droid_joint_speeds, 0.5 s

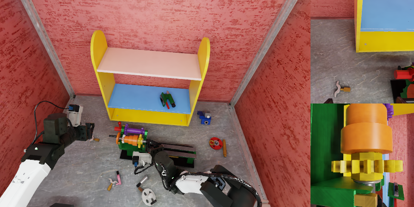R joints 50 97 33 49 22 -75, 327 -10 140, 86 45 -24, 28 -2 96, 27. L joints -2 60 55 -29 5 -3, 336 274 261, 82 -13 -56, -9 -99 10, 63. Camera -60 -33 882, 66 0 -75, 4 -100 3

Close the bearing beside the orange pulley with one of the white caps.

[0.00, -0.02, 0.00, -0.01, 0.00, 0.00, 0.51, 0.00, 0.00, 0.00, 0.00, 0.00, 0.00, 0.32]
